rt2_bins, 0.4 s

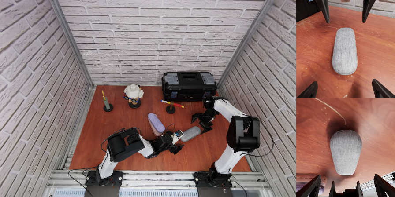R 292 -265 87, -16 27 -95, -87 -50 1, 88. L 221 -134 50, 45 -77 -44, -86 -51 0, 87. Camera -116 73 900, 62 -1 -78, 1 -100 2

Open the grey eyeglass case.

0 127 128 128 128 129 128 16 128 127 129 127 128 127 17
